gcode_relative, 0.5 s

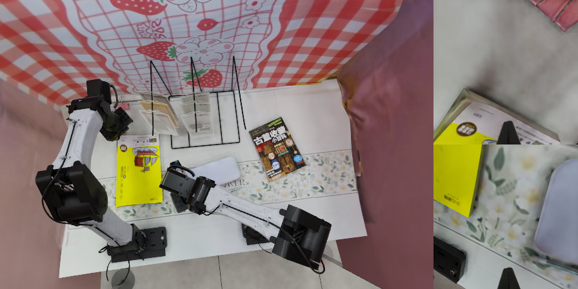R 118 54 70, -7 35 -94, 30 -89 -35, 0. L 386 243 57, 5 -2 -100, 57 -82 5, 0. Camera 101 -53 910, 22 -3 -98, -12 -99 0

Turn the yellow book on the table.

T1 G91 G1 X-19.0 Y64.0 Z-20.3 A1.8 B0.8 C1.3 S0.0
T2 G91 G1 X1.2 Y-0.8 Z-4.1 A0.2 B0.4 C0.1 S0.0
